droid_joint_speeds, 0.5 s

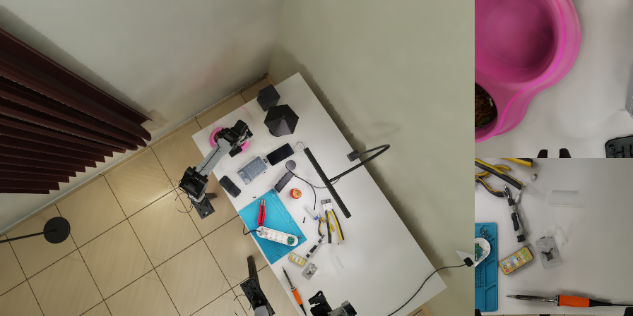R joints -12 77 98 -84 -6 -12, 274 -343 309, 47 2 -88, 1 -100 -1, 95. L joints 24 101 81 -71 1 22, 292 423 115, 0 -2 -100, 2 -100 2, 9. Camera 207 216 1360, 7 12 -99, 85 -52 -1

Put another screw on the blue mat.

[0.00, 0.00, 0.00, 0.00, 0.00, 0.00, 0.00, 0.24, 0.17, 0.02, 0.14, 0.00, 0.14, 0.91]
